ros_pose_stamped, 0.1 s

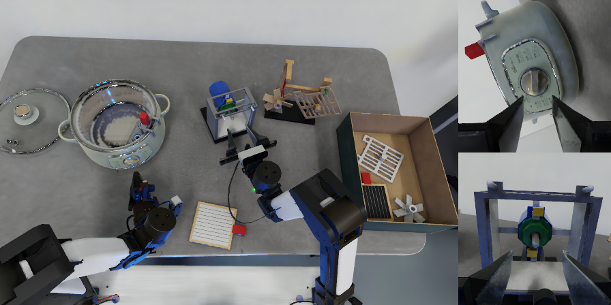R 438 -76 104, 93 36 0, 36 -93 0, 49. L 290 196 92, 92 35 -18, -27 23 -93, 29. Camera 15 -4 852, 42 -6 -90, -1 -100 6
right_pose: {position: {x: 0.4381, y: -0.0764, z: 0.1038}, orientation: {x: -0.694, y: -0.130, z: -0.697, w: 0.129}}
right_gripper: {position: 0.0495}
left_pose: {position: {x: 0.2901, y: 0.1960, z: 0.0918}, orientation: {x: -0.559, y: 0.529, z: -0.274, w: 0.577}}
left_gripper: {position: 0.0292}

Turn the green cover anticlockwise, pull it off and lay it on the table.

right_pose: {position: {x: 0.4382, y: -0.0763, z: 0.1035}, orientation: {x: -0.693, y: -0.131, z: -0.697, w: 0.128}}
right_gripper: {position: 0.0504}
left_pose: {position: {x: 0.2901, y: 0.1962, z: 0.0916}, orientation: {x: -0.559, y: 0.529, z: -0.274, w: 0.577}}
left_gripper: {position: 0.0299}
